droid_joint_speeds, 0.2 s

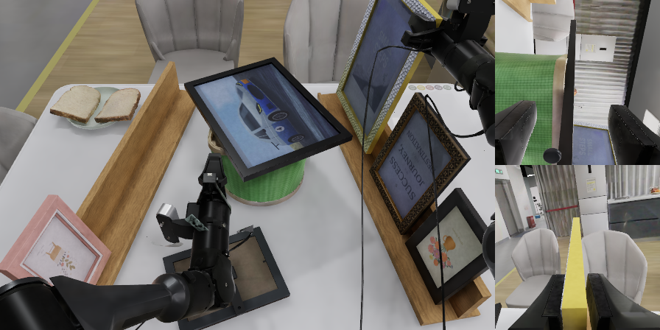R joints -8 128 -130 74 19 -64, 667 -324 362, 99 16 -1, 16 -98 -14, 14. L joints -45 111 -55 -52 -64 -61, 438 67 192, 100 0 0, 0 0 100, 59. Camera 3 6 706, 67 1 -75, 0 -100 -1

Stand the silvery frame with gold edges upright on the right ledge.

[-0.02, 0.01, 0.08, 0.19, 0.01, -0.21, 0.99, 0.00, 0.00, 0.00, 0.00, 0.00, 0.00, 0.28]
